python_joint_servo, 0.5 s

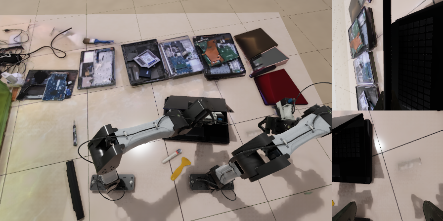R joints -64 93 89 -83 -26 -56, 198 -459 207, 42 16 -89, -7 -97 -21, 85. L joints -62 103 82 -22 -23 51, 291 -175 198, 66 -41 -63, -68 4 -74, 8. Camera -90 -26 904, 47 0 -88, 0 -100 -1
right.servo_j([-1.110, 1.628, 1.546, -1.445, -0.461, -0.979])
right.gripper.move(0.085)
left.servo_j([-1.082, 1.793, 1.424, -0.388, -0.403, 0.893])
left.gripper.move(0.008)

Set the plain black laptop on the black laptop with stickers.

left.servo_j([-1.081, 1.823, 1.416, -0.401, -0.381, 0.872])
left.gripper.move(0.000)
